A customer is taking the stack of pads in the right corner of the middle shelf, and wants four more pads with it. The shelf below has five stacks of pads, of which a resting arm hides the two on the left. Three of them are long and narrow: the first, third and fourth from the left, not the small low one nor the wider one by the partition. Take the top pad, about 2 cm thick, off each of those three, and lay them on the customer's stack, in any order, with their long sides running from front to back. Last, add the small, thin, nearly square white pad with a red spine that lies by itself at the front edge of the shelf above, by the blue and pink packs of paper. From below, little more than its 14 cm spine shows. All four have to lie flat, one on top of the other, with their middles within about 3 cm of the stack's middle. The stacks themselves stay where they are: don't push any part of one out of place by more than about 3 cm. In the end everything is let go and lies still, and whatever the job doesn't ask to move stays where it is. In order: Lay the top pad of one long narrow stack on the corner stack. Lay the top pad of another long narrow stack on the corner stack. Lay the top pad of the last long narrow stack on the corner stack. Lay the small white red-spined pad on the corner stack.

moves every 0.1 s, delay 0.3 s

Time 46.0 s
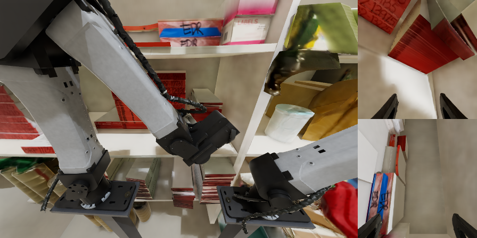C530 R513441317432500574500400500093 L522559335526534590578437502057

L471525479501506530500
L470527480502506530500
L469529481502507531500
L468529481502507531500
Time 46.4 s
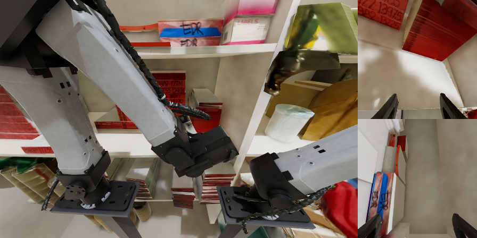C530 R513441317432500574500400500093 L517566329524541588590458495057

L469527482502507531500
L470526483502507530500
L470526483501507530500
L471526485501507529500
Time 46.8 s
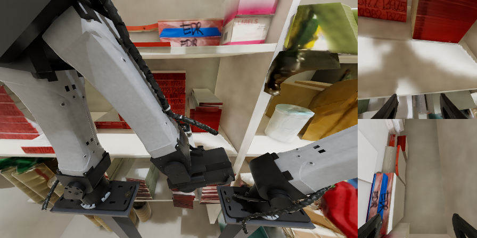C530 R513441317432500574500400500093 L511575323519547587598483488057

L471526485500507528500
L472527488500507528500
L473527489500507528500
R495519501496502496500 L473528491500507529500
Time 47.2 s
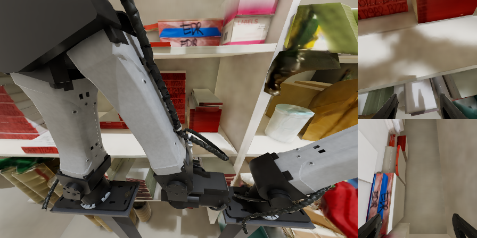C530 R513441317432500574500400500093 L505584319512550586598510481057

R492538501491503492500 L474527491500507529500
R486558500487503488500 L475526492500507529500
R486566499485504485500 L475526493500507530500
R487567496485504486500 L473526493500507530500
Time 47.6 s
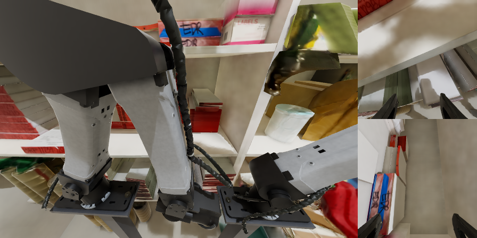C530 R512443317432502573499400501093 L498594316504552585591534475057

R486565493485504487500 L472525494500507531500
R486562493487504487500 L470524494500507531500
R487558493488504488500 L468522495500506531500
R489550494490504490500 L466521495500507532500
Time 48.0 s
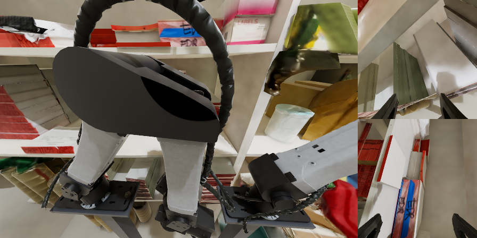C530 R504462316434522572486402516093 L492604314495552585577556470057

R491544494491504491500 L464519496500507532500
R495534495493504493500 L462518496501507532500
R497528496495503493500 L461516497501507532500
R501519498497503495500 L463513497501507530500
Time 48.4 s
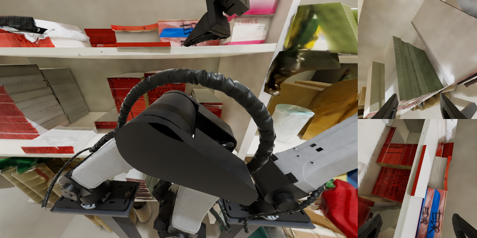C530 R498479313438538569475407529093 L485614313486550585558574466057

R503512500499502496500 L464509498501506528500
R505507501500502497500 L468505499501505525500
R505506501501501497500 L470502500502505524500
R505506501501501497500 L474498501502504520500
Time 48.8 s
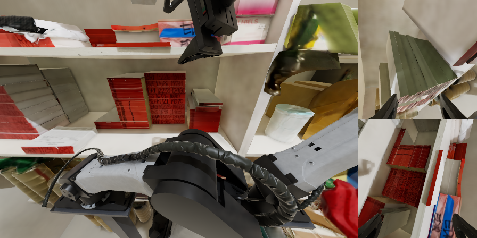C530 R496485312440544567472410534093 L478623312480547586538585463057

R505506501501501496500 L477495502503504518500
R504505501501501497500 L482491502503503514500
R503503501 L485489502503502512500
R502501500 L487487502503502510500
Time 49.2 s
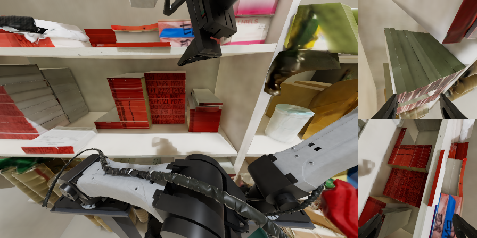C530 R496487312441545567472411535093 L471629311476544587521589461057

L488486502503502510500
L488486502504502509500
L488486503504501509500
L488487503504501508500
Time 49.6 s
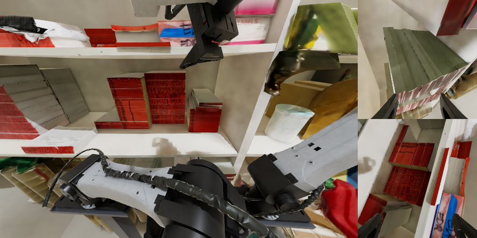C530 R497488312443546568470411535093 L470630311475543587518590460057

L490489503503500506500
L493492502502500504500
L495495501
L498498501
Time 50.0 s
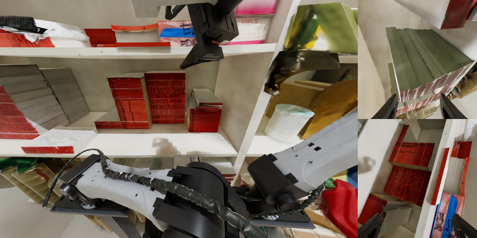C530 R497488312443546568470411535093 L469628312474540588512591461057

hold
hold
hold
hold
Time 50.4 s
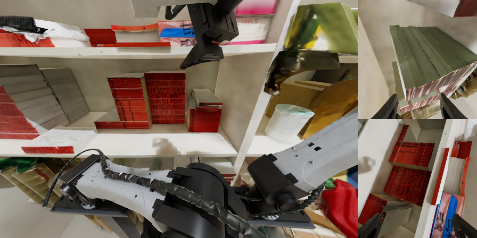C530 R497488312443546568470411535093 L467626312473538588509592463057

L489496504501495499500
L478491507502489499500
L469488510502485499500
L467487511502483499500
L468487511502483499500
L471488510502484497500
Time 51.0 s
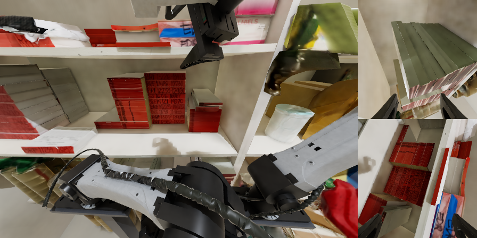C530 R497488312443546568470411535093 L463624314469536588510593465057

L482495508501489496500
L493501508501495494500
L504506506500499493500
L507507505500501494500
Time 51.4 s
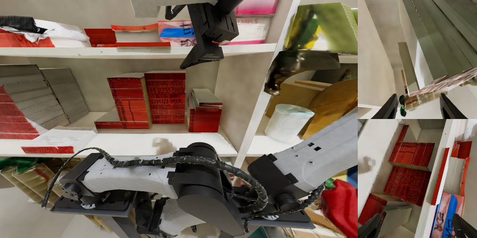C530 R497488312443546568470411535093 L449618318451531582511595470057

L508505503500501496500
L508504502500502496500
L507503502500502497500
L507503502500501497500
